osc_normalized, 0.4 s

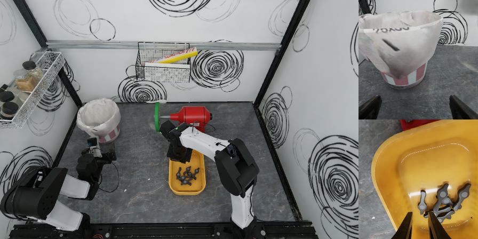R 293 -68 85, 10 1 -100, -25 -97 -3, 23. L 354 295 114, 97 7 -22, 8 -100 2, 91. Camera -133 -55 883, 64 -1 -76, -1 -100 1

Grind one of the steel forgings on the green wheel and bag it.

[0.000, -0.002, -0.001, 0.000, 0.000, 0.000, 0.50, 0.000, 0.000, 0.000, 0.000, 0.000, 0.000, -1.00]
